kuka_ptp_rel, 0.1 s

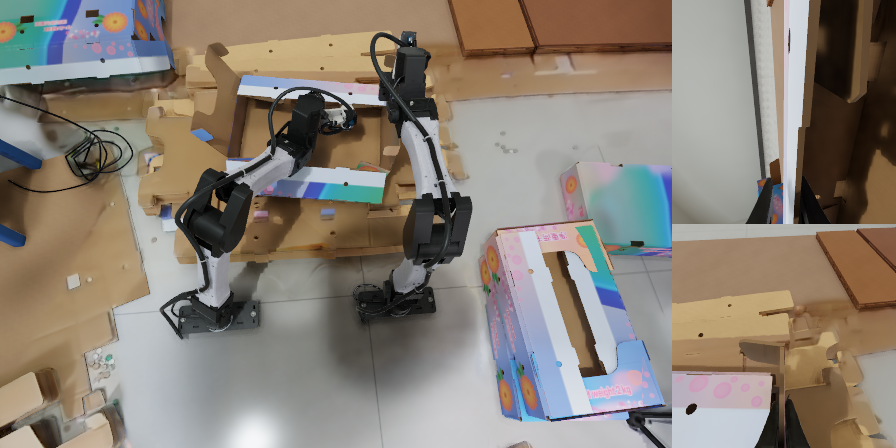R joints -1 96 87 -23 7 3, 503 -257 288, 85 -12 -52, -13 -99 2, 3. L joints -34 116 82 17 -20 82, 524 -57 210, 94 -21 -28, -27 4 -96, 16. Camera -151 -29 1017, 36 -6 -93, -8 -100 3

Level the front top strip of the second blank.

R: GRIP(0.0)
L: PTP_REL {A1 0.01, A2 -0.03, A3 -0.15, A4 0.00, A5 0.05, A6 0.26}
L: GRIP(0.0)
